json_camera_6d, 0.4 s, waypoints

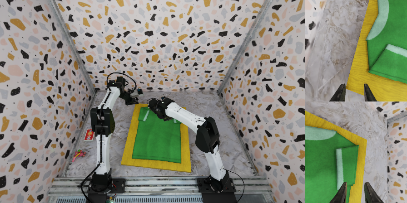R 146 79 877, 51 6 86, 79 -42 -44, 29. L -116 -2 981, 60 33 73, 17 84 -52, 29. Camera 878, 1 -65 -76
{"right": {"position": [0.146, 0.079, 0.877], "rotation": [-0.334, -0.904, 0.267, 0.792, -0.423, -0.440], "gripper": 0.029}, "left": {"position": [-0.116, -0.002, 0.981], "rotation": [0.783, -0.433, -0.446, 0.167, 0.837, -0.521], "gripper": 0.029}}

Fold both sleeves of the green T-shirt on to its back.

{"right": {"position": [0.144, 0.047, 0.907], "rotation": [-0.630, -0.769, 0.105, 0.774, -0.634, 0.005], "gripper": 0.029}, "left": {"position": [-0.114, -0.002, 0.980], "rotation": [0.784, -0.432, -0.445, 0.167, 0.838, -0.519], "gripper": 0.029}}
